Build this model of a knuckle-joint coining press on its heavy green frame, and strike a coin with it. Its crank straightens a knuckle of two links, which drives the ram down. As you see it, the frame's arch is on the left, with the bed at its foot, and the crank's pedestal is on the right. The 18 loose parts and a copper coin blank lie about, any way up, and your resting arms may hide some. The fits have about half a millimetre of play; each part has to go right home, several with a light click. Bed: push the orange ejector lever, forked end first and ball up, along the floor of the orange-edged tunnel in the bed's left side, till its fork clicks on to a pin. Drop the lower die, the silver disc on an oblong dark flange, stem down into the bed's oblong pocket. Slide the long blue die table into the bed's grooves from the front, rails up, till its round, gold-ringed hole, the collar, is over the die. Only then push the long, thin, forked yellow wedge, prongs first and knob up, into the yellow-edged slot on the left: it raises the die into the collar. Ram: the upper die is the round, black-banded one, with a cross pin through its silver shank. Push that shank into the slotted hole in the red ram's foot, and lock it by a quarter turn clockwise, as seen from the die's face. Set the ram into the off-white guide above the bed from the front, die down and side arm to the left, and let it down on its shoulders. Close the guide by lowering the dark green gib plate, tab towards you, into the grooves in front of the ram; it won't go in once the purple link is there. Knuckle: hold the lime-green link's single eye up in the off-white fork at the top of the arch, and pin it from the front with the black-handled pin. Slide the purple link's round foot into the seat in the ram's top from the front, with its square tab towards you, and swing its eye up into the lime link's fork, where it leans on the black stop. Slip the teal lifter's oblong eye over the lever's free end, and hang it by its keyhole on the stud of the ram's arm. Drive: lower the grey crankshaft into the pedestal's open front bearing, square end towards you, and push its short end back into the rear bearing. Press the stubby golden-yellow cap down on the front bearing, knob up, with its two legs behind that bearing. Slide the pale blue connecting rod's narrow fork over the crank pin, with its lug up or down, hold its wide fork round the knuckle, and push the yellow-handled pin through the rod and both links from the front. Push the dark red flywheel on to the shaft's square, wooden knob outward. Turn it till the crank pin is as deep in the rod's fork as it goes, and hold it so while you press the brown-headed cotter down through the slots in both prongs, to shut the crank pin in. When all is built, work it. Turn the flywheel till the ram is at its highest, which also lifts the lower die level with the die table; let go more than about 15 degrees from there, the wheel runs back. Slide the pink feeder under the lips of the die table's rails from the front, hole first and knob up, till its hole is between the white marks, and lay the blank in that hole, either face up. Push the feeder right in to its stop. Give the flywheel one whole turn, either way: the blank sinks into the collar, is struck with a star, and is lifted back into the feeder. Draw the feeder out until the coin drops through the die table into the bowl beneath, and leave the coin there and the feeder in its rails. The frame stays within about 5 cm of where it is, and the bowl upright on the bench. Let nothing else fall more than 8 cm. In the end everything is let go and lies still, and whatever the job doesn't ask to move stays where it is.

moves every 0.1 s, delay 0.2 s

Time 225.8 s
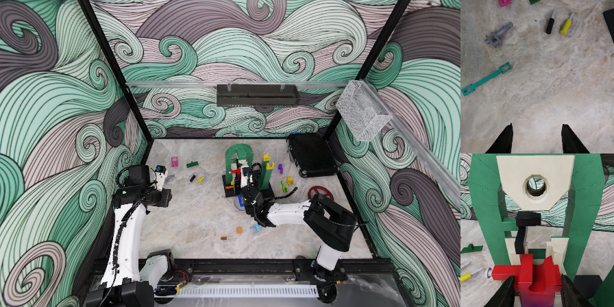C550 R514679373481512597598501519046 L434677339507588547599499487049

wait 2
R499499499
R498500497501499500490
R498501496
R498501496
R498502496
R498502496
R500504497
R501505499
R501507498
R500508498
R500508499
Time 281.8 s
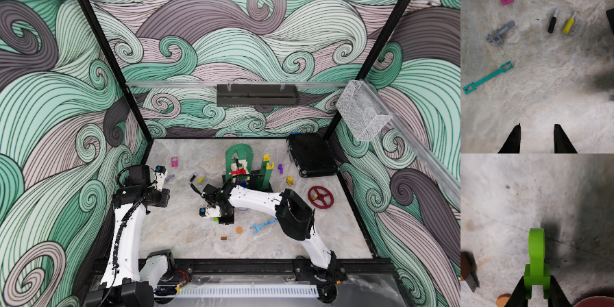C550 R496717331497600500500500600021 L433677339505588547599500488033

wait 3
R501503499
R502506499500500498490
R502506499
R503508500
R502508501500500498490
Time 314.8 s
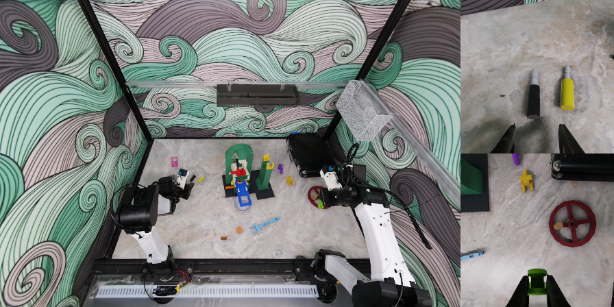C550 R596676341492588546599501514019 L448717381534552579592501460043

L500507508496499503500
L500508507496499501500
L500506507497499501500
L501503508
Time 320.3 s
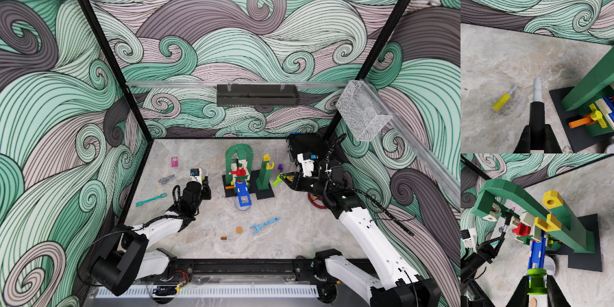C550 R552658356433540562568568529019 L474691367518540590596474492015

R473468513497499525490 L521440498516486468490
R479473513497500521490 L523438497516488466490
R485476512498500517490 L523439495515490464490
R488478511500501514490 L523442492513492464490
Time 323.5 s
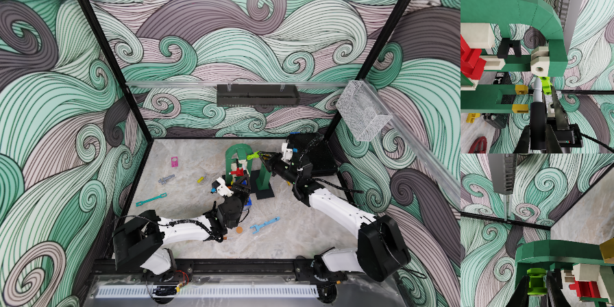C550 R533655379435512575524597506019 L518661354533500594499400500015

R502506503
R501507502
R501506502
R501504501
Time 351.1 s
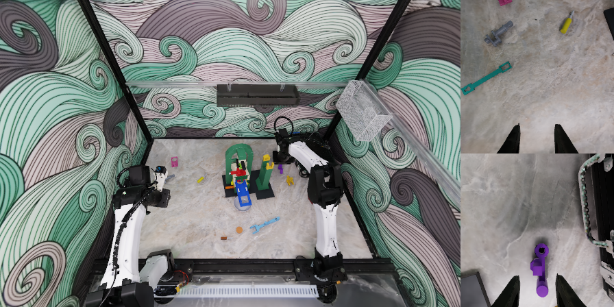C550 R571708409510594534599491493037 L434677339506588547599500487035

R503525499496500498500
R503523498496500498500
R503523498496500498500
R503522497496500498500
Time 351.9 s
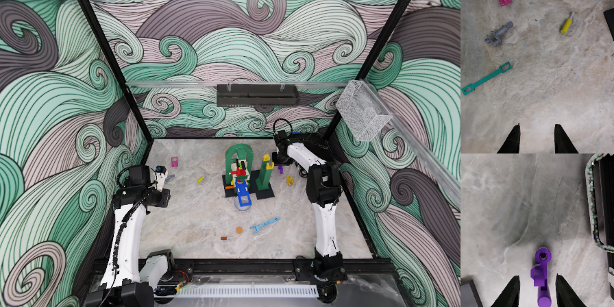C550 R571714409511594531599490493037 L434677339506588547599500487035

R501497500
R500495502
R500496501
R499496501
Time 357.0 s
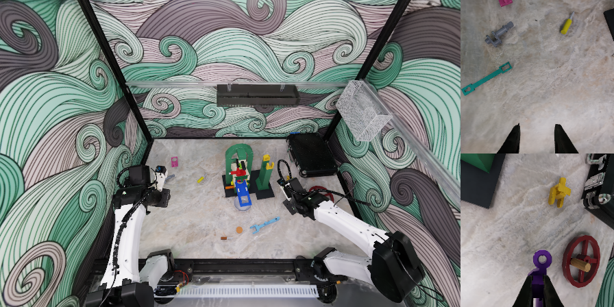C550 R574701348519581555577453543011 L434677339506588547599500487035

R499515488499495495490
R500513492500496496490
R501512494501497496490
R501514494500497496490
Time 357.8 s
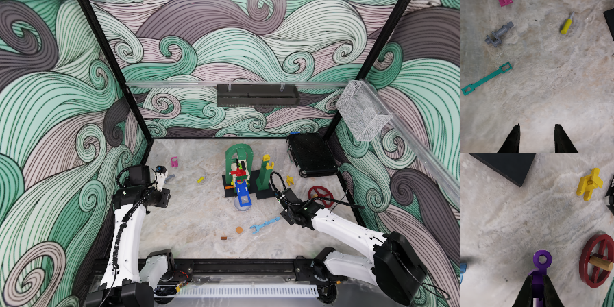C550 R572708342517583553571452552011 L434677339506588547599500487035

R502514497501498497490
R502512498500499497490
R502509499501499497490
R502507499501499497490
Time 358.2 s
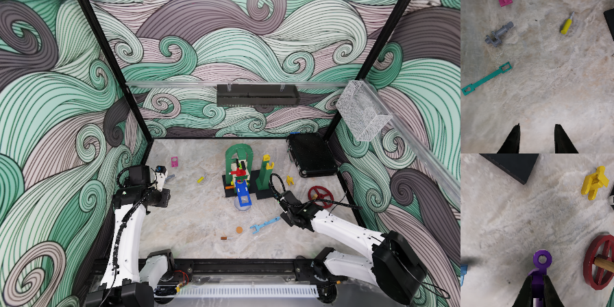C550 R572710341517583553571452552011 L434677339506588547599500487035

R503506499501499497490
R503506498501499497490
R504507498500499497490
R503505499
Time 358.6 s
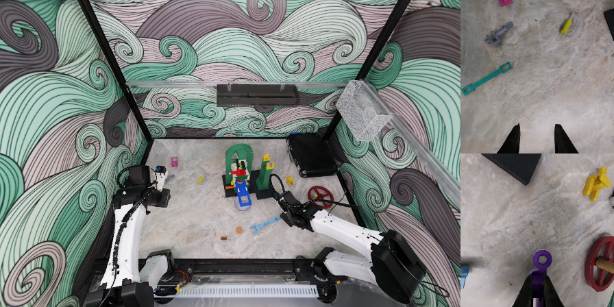C550 R572710342517583554571452552011 L434677339506588547599500487035

R502503500
hold
hold
hold
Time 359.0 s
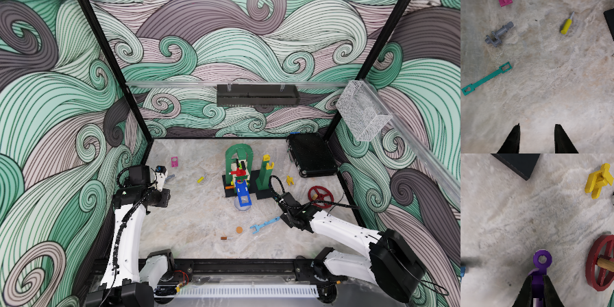C550 R573712341518582554570451552011 L434677339506588547599500487035

hold
hold
R501503500
R502506500
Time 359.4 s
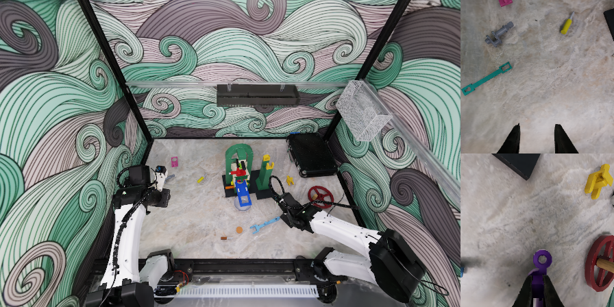C550 R573712341518582554569450553011 L434677339506588547599500487035

R502509500
R502509501501500501490
R501505502
R500504503
R499503503
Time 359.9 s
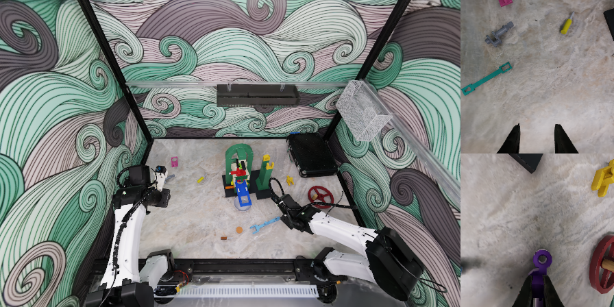C550 R573715340518582554568450554011 L434677339506588547599500487035

R500504503
R501505502
R500503502
R500501502
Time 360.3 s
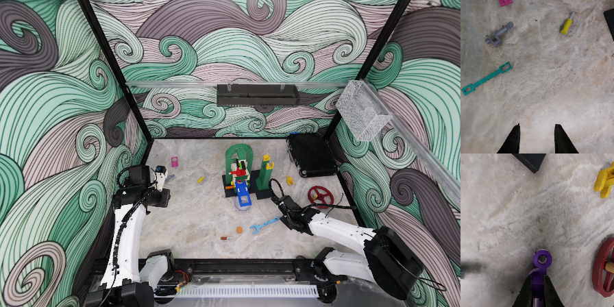C550 R573716341518582555568450554011 L434677339506588547599500487035

hold
hold
hold
hold
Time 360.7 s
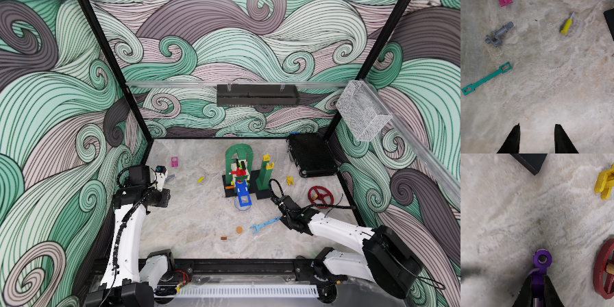C550 R573716341517581555568449553011 L434677339506588547599500487035

hold
hold
hold
hold
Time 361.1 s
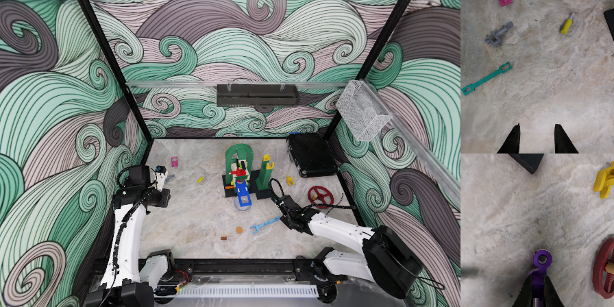C550 R573716342518581555568449553011 L434677339506588547599500487035

R499501499500499501521
R500501499500499501521
R500501499500499501517
hold
R499498501
R499498501
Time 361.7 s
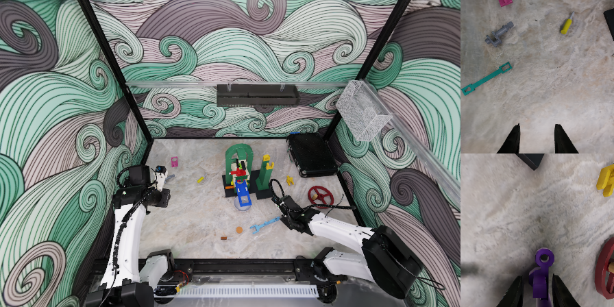C550 R573717341517582554568450553030 L434677339506588547599500487035

R499498501
hold
hold
hold
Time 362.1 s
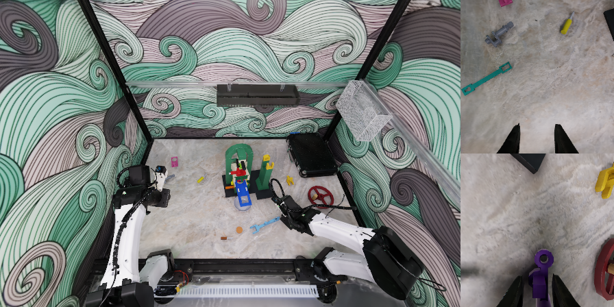C550 R573716341516582555569450553030 L434677339506588547599500487035

R499498498
R498497497
R498494495
R499492492
R498489490
R498486490
R498483491
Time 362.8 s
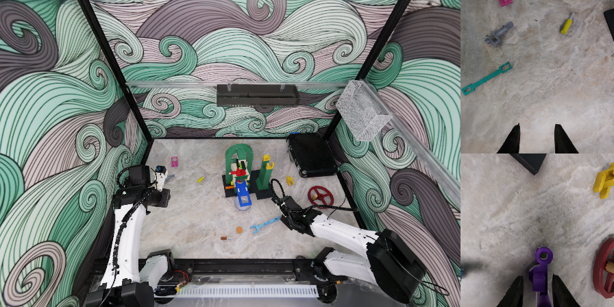C550 R573715340515582555568451554030 L434677339506588547599500487035

R498481491
R498472489499503498508
R498465487498503497508
R497464490493507493505
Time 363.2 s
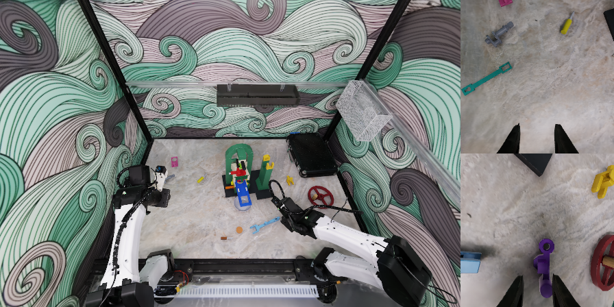C550 R571710337514582555568452555033 L434677339506588547599500487035

R499469491488511489500
R502482495483514485500
R505491496481516483500
R505496496481517482500
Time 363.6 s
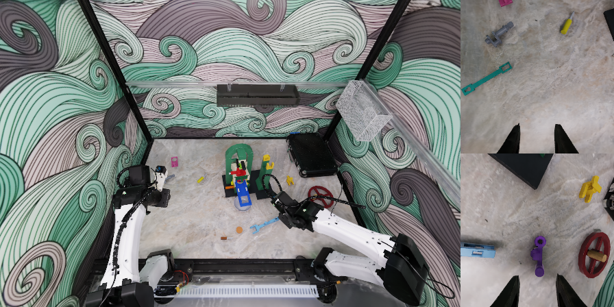C550 R566700337521586547569453555038 L434677339506588547599500487035

R503497498481517482500
R505502498483516483500
R507507497484515484500
R510506493488511488500
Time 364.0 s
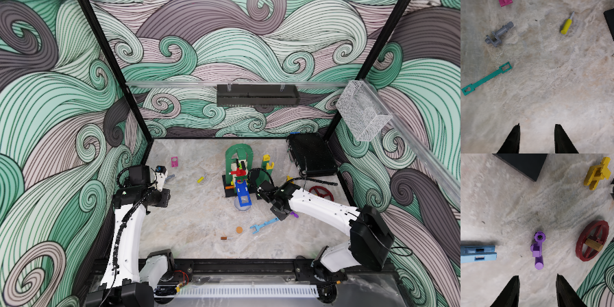C550 R563700340539588529569452554038 L434677339506588547599500487035

R512505493492508491500
R512503493495505494500
R511505495496504495500
R510507495496503495500
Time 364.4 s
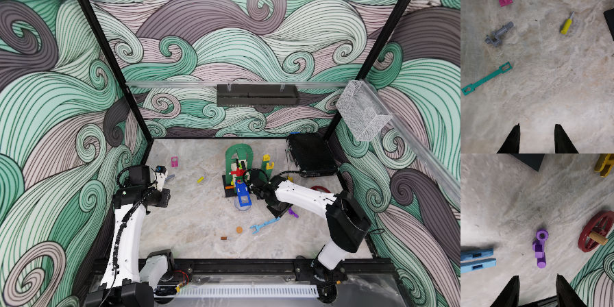C550 R564703340547586519569451552038 L434677339506588547599500487035

R510510495496503495500
R510511495496502496500
R510511496497502496500
R508508496497502496500
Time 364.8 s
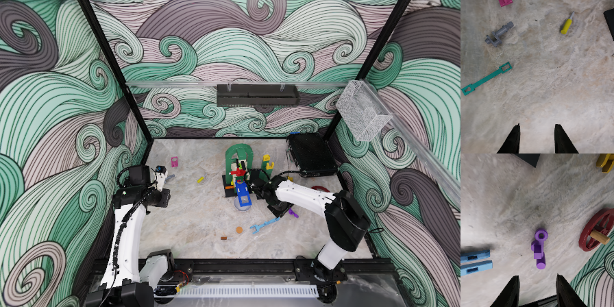C550 R566705340548586518570451552038 L434677339506588547599500487035

R506505496497501496500
R506503496497501496500
R506503496496501496500
R506502495496501496500
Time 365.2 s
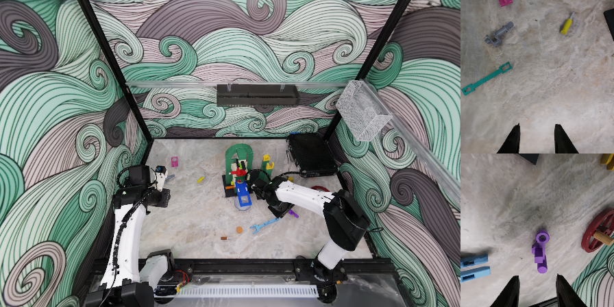C550 R566706340548586518570451551038 L434677339506588547599500487035

R506502495496501496500
R506501495497500496500
R505500496498500497500
R504499497498500497500
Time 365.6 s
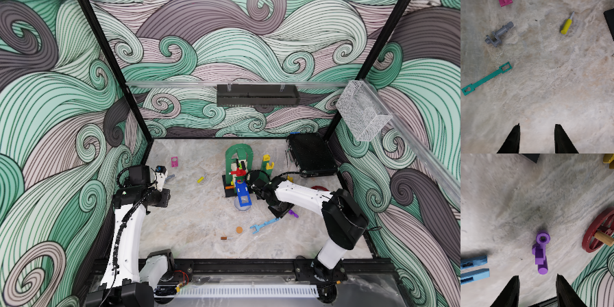C550 R567707340549586516570450552038 L434677339506588547599500487035

R503499498
R502499499
hold
R500498502
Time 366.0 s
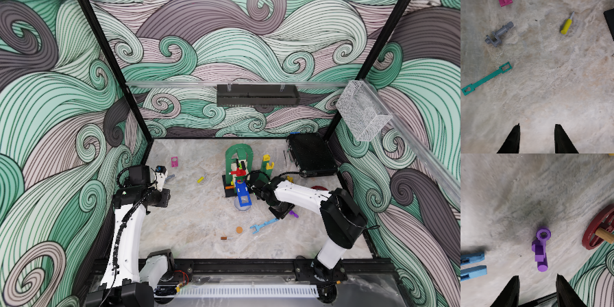C550 R568707339551585514569450553038 L434677339506588547599500487035

R499498502
R499498502
R499498502
R499499502
R499499502
R499499502
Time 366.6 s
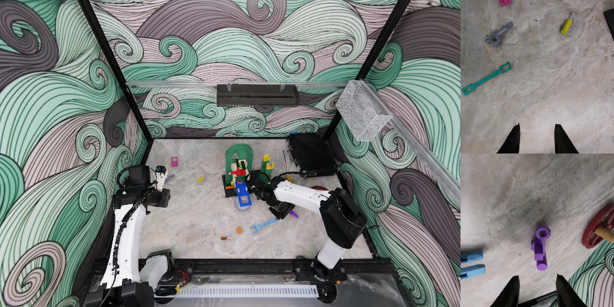C550 R568707339552585514568450553038 L434677339506588547599500487035

R498499501
hold
hold
hold
hold
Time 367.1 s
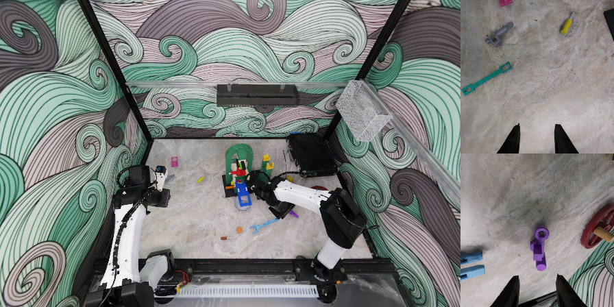C550 R568707339551585514569449552038 L434677339506588547599500487035

R502504502501500501500
R505509503
R507513503501500502500
R509515503
R507513502
R505511503
R505512502
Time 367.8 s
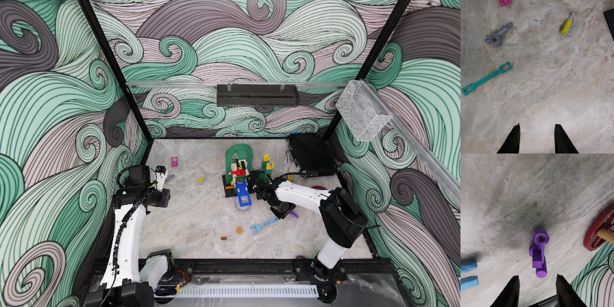C550 R570710340551585514570450550038 L434677339506588547599500487035

R506511501
R505510501
R505509501
R505509500
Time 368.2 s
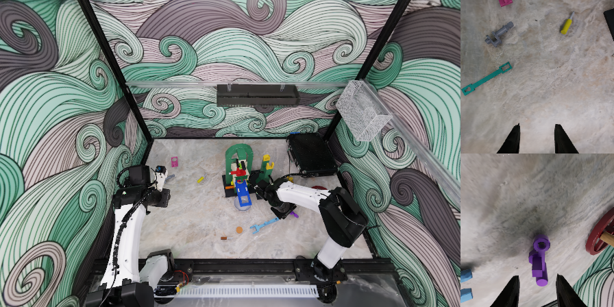C550 R571712341550585515571450550038 L434677339506588547599500487035

R505510499
R504508499
R504507499
R504506498
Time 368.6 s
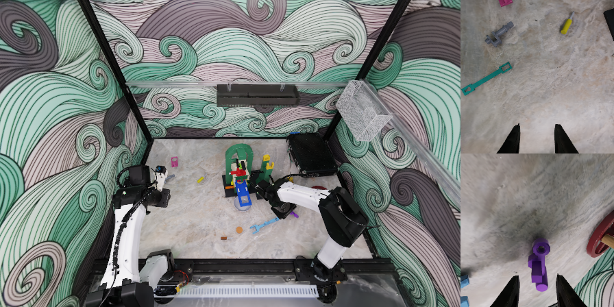C550 R571713341549586515571450550038 L434677339506588547599500487035

R504506498
R504506497
R504506497
R503505498
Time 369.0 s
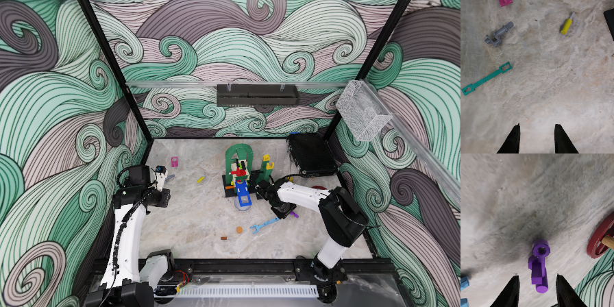C550 R571713341549586516571450550038 L434677339506588547599500487035

R501503500
hold
hold
hold
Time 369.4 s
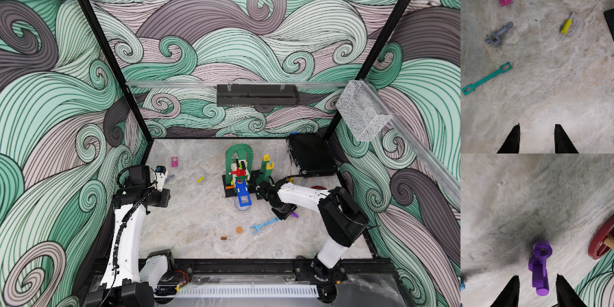C550 R572714341550585515570450551038 L434677339506588547599500487035

hold
hold
R501500499500500500461
R501500499500500500461
R500500499500500500483
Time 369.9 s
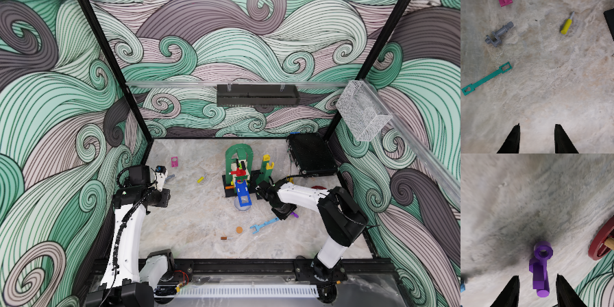C550 R572714341550585515570450552017 L434677339506588547599500487035

R500499500500500501491
R500499500500500501490
R500499500500500501490
hold
hold
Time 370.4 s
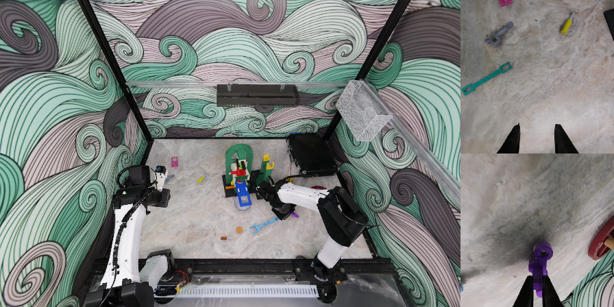C550 R572714341550585515569450552010 L434677339506588547599500487035

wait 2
R499498500
R499496500
R499491499
R499487499
R495474502504499501490
R491462505508498502490
R484461511515498504490
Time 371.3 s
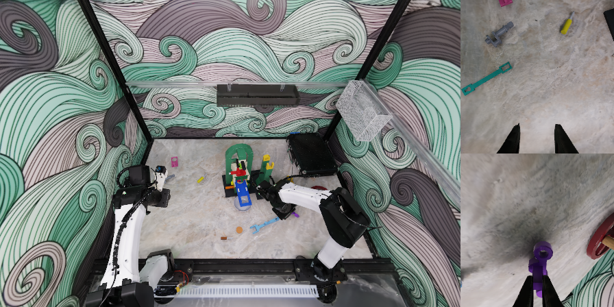C550 R573712341550585516570450552010 L434677339506588547599500487035

R481465514521498505490
R479475514524498506490
R478481517527499507490
R477485518528500510490
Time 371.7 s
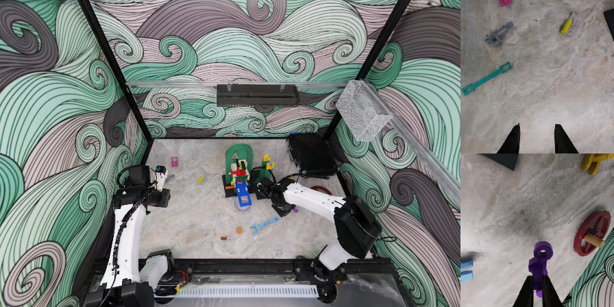C550 R568703343543585530571448546010 L434677339506588547599500487035

R475485520529501512490
R473483521529501515490
R470480521530501516490
R469477520530501518490
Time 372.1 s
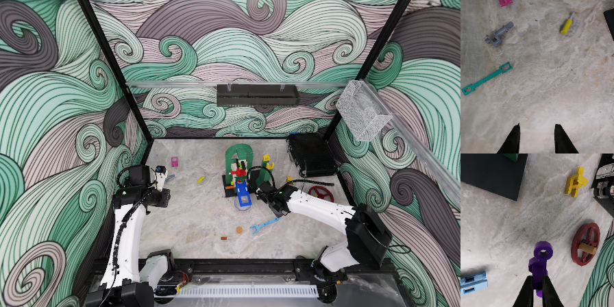C550 R563700345535580549575445536010 L434677339506588547599500487035

R468475519529501520490
R468473518528501521490
R467470518528501523490
R467469517527501523490
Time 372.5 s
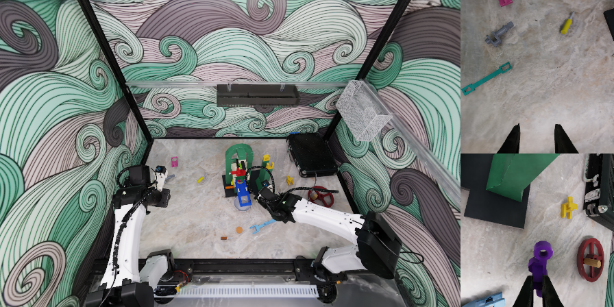C550 R556696348522571566583450526010 L434677339506588547599500487035

R467468515527502524490
R468467514526502524490
R469467512524502524490
R472468511522503523490
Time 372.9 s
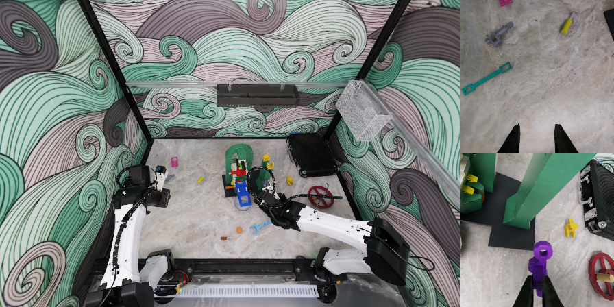C550 R549692350509560580590460519010 L434677339506588547599500487035

R473469510521503522490
R476471508519503521490
R478473507518503520490
R480474506516503519490
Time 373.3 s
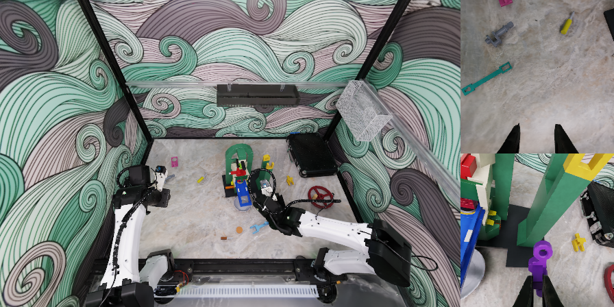C550 R543688351501548588595471514010 L434677339506588547599500487035

R480475505515503518490
R481477504513503517490
R483480503512503516490
R484483503511503516490
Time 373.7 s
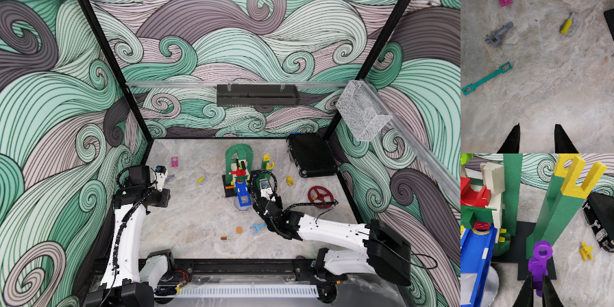C550 R539684352497538592598481511010 L434677339506588547599500487035

R484484502511503516490
R484484502511503516490
R484484501511502516490
R485484501510502517490
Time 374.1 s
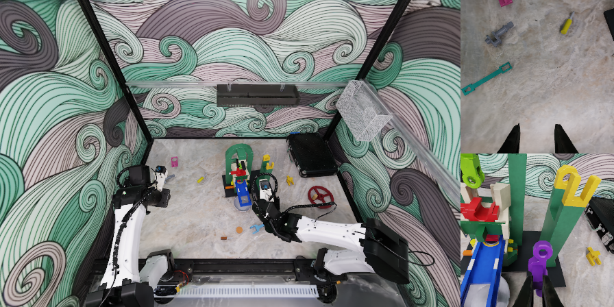C550 R536682352495532595599488509010 L434677339506588547599500487035

R485484501510502517490
R484484501509502517490
R484485500509502517490
R485485500508502517490
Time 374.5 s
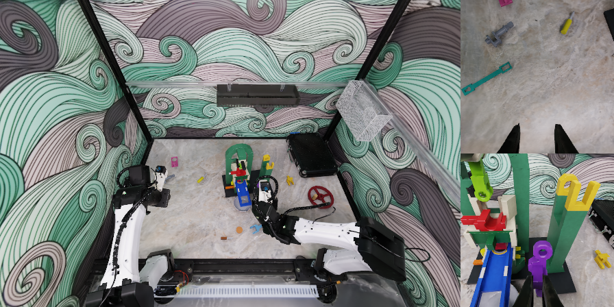C550 R534681352493526596600497508010 L434677339506588547599500487035

R487486500508501517490
R487486500507501516490
R488487500507501516490
R487487499506501516490
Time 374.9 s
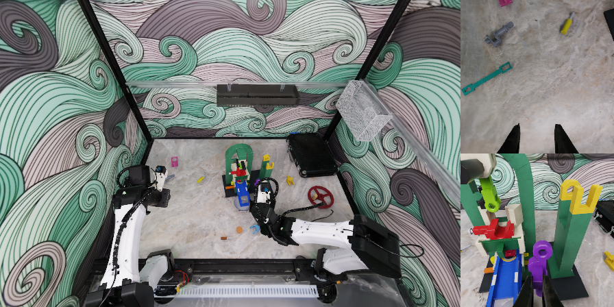C550 R531680352491521597600505508010 L434677339506588547599500487035

R487487499506500515490
R488488499506500515490
R488489499505500515490
R488489499505500514490
